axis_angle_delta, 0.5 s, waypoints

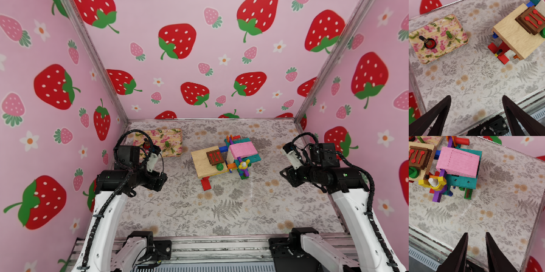R 229 -260 241, 51 24 -82, 43 -90 0, 32. L 229 258 236, 48 -26 -84, -43 -90 3, 87. Camera -107 71 893, 63 -1 -78, -2 -100 0

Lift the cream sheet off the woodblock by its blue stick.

right position: 0.0 0.0 0.0; gripper: 3.2
left position: -0.1 0.4 0.5; rotation: 0.34 -0.83 0.45 2.1; gripper: 8.8
